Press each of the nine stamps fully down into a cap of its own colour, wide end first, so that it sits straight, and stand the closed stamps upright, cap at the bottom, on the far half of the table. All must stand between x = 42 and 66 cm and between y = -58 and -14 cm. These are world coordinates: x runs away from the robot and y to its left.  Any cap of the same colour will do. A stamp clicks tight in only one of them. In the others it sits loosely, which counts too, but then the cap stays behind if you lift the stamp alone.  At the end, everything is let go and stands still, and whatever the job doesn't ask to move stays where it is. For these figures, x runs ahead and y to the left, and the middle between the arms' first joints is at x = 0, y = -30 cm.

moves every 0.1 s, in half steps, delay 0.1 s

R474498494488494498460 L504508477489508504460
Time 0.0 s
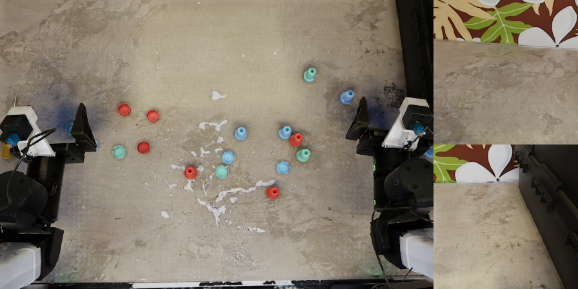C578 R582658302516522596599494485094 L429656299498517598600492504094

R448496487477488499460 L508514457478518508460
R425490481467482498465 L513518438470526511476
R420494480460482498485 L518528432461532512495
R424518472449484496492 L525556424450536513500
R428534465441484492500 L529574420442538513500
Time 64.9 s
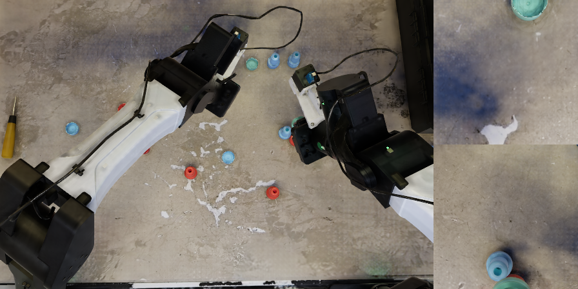C578 R540662294479590539590502543017 L501675314522591534584500445043

R469494565490500494490 L431450476514490493500
R467496564490498494490 L428456473512490495500
R467498564490498494490 L425462471512490495500
R468500562488498495490 L423468467511492496500
R468496562488498495490 L428468468511492496500
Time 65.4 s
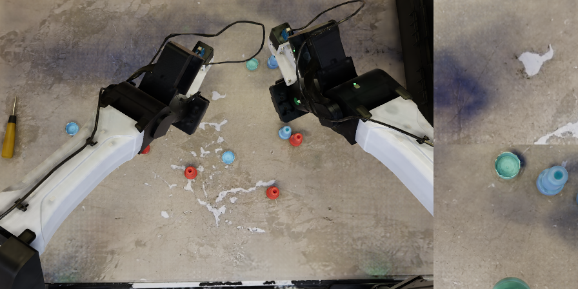C578 R532661310481591536590502543017 L487672305521591536587500450043

R470490561490498494490 L434470470511494496500
R472488555490498494490 L440472472511496496500
R474492549490498494490 L441476474510496498500
R474498546488498495490 L440482475510498498500
R485504524488498495490 L458482485510500498500
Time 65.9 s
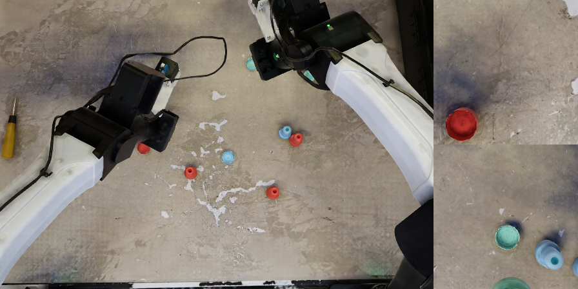C578 R524658327481592535590502543016 L474671297518591537590500456043

R491512514490498494490 L467492496510500498500
R494518508490498494490 L474500506510502498500
R494528508490498494490 L477506509508502499500
R497538500490498494490 L481504513508502499500
R503544487487498494490 L491500516510504498500
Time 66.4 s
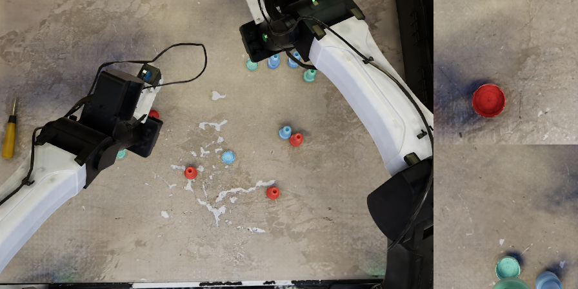C578 R521660333482593533590502543016 L467673296517591538591500458043

R503536487491498495490 L495504512507504498500
R503532487491498495490 L494508508504504498500
R503534487491498495490 L493512505
R503532490493498496490 L493510505
R505536488493498496490 L493510505
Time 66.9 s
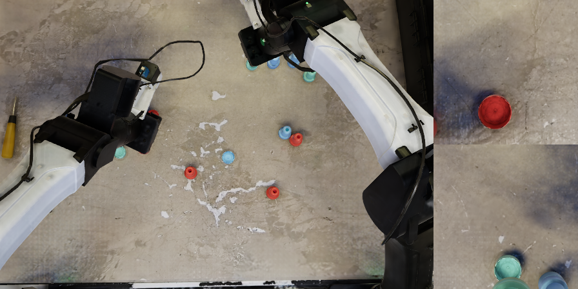C578 R521664333484594530590502543016 L467673298519590539591500458043

R505538488493498496490 L493510505
R503534490493498496490 L492508506
R501524493494498498490 L492506504
R502520494495498496490 L493504502
R502518494495498496490 L493502502
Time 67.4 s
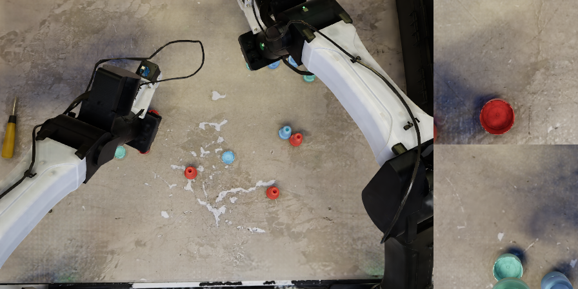C578 R521667332484594529590502543016 L467674299519590539591500457043

R502518494 L494502500
R501516493 L494502500
R501516493 L494502500
R501516493 L493502499
R501516493 L494502500
R501516493 L494502500
R501514493 L494500500
R502510494 L494500500
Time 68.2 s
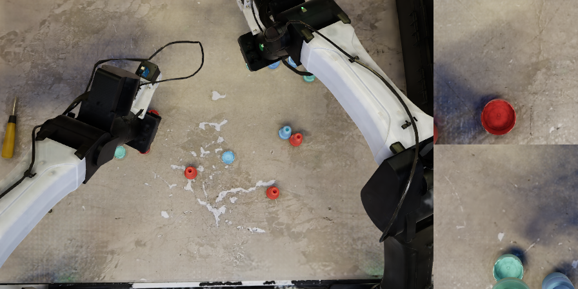C578 R521668332485595528590502543016 L467675299519590539590500457043

R501506496 L496500499
R501504496 L496500499
R501504496 L496500499
R503502497 L496500499
R503502497 L496500499
R503502497
R503502497
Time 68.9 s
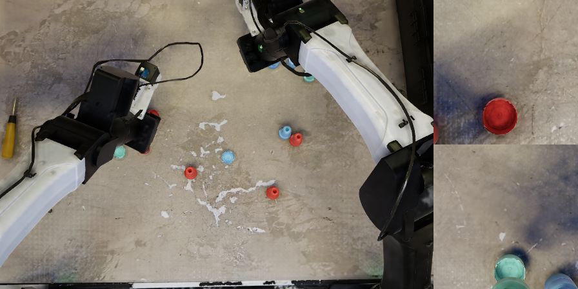C578 R521669332485595527590502543016 L466675299519590539590500457043

R503500497 L500494503
R503500497 L500494503
R503500497 L500494500
R503500497 L500494500
R503500497 L500494500
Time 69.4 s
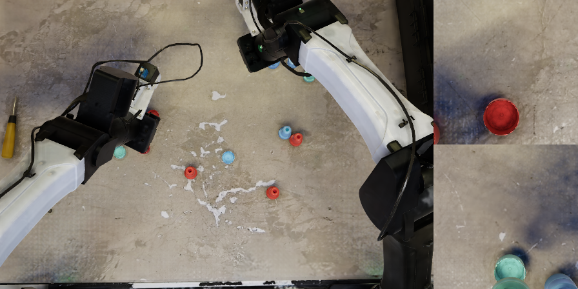C578 R521669332485595527590502543016 L466675299519590540590500456043

R503500497 L500494500
L500494500
L500494500
L500494500
L500494500
R499508504 L502512513
R497516510 L505530522
R497524510 L508542528
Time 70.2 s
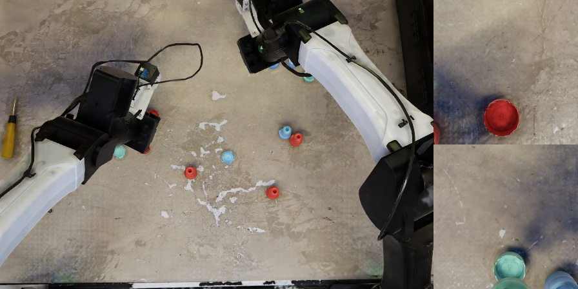C578 R521670331485595526590502543016 L466675299519589540590500456043

R496524507 L509554526
R496516507 L509546523
R499516504503500503490 L510532522
R500514503 L509518518
R500512503502502501490 L507512514
